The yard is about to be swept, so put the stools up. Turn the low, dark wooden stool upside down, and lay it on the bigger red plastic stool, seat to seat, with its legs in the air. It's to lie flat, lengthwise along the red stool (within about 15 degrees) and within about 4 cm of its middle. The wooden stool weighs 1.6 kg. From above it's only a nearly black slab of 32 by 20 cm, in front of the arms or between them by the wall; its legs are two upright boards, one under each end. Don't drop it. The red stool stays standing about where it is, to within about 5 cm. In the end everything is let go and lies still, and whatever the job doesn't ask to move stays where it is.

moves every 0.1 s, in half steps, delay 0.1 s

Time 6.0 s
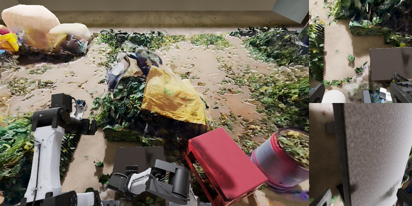C545 R468721324491581558499442581095 L419639350500589546600501498095

R501526520514500501500
R502538529521500502500
R504542534523500502500
R501530537525500503500
R495516539525500508500
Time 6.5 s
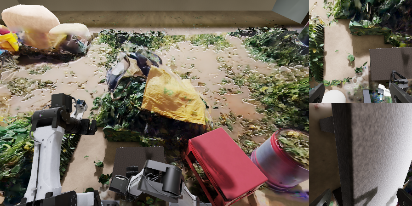C545 R468729328492575565496434575095 L419639350500589546600501498095

R495506539522500509500
R500506539520502508500
R503504531517502505500
R503504525514502503500
R504496517507502503473
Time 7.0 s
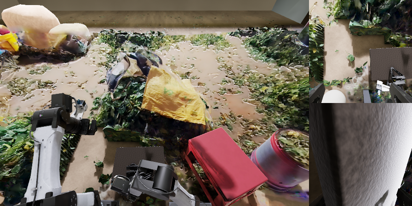C545 R466731333489568573496426568095 L419639350500589546600501498095

R508492512505502504473
R509464532503502503460
R506434556503504503467
R506424562499502502460
R503434553492498499460
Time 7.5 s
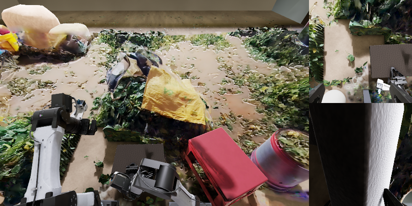C545 R466721341491561579501421561046 L419639350500589546600501498095

R502462512487494499460
R503476486487494501460
R503476482480496503461
R500474489471498504461
R499470491462500504490
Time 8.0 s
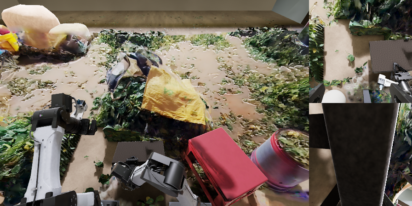C545 R467716346493564576500424564038 L419639350500589546600501498095

R496468488453498505463
R499468476453496505464
R498470463453494505465
R497472454453492505467
R496470451454492508469
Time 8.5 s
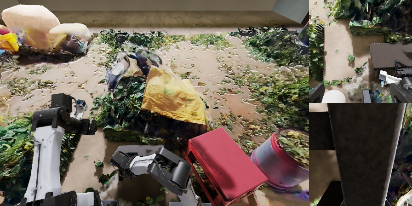C545 R467713347495578562499438578031 L419639350500589546600501498095

R496464455456494508470
R497456458458496509470
R499446465462498509470
R495434474470500510490
R489424500489504513490
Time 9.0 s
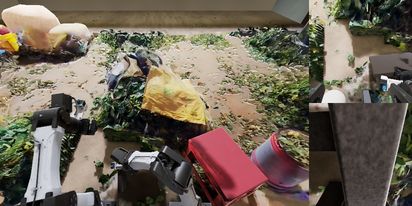C545 R471716335498595531494469595030 L419639350500589546600501498095

R473414530508504518490
R464410553522506521490
R462412558526506521490
R464414553526504521490
R468418548525504518490
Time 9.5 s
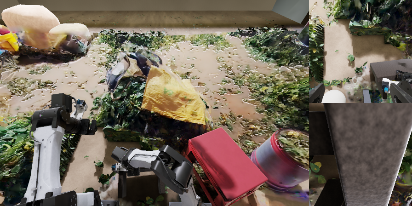C545 R470715333497597524495475597030 L419639350500589546600501498095

R474424544523504518490
R482432536520504514490
R487444527517502511490
R491460518512502509490
R493480508507500505490
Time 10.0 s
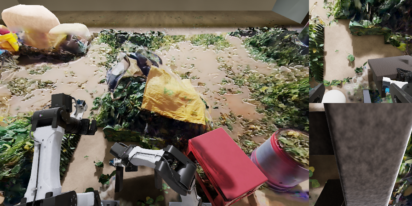C545 R468706338492594533498467594030 L419639350500589546600501498095

R495494502
R496502500
R494502500
R493502502
R493502502
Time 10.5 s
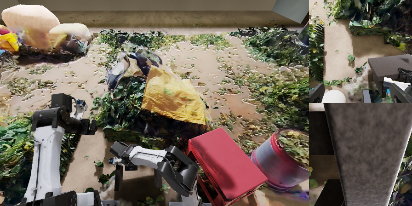C545 R468705338492594534498466594030 L419639350500589546600501498095

R493502502
R493502502
R493502502
R493502502
R496502500
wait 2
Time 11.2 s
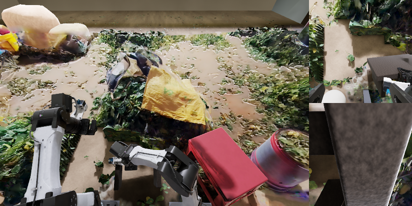C545 R467705339491594534499466594030 L419639350500589546600501498095

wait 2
R517484505499510502490
R535466509499518504490
R561438515498534506490
R584410522496546509490
R596396523496554511490
R597394521497556512490
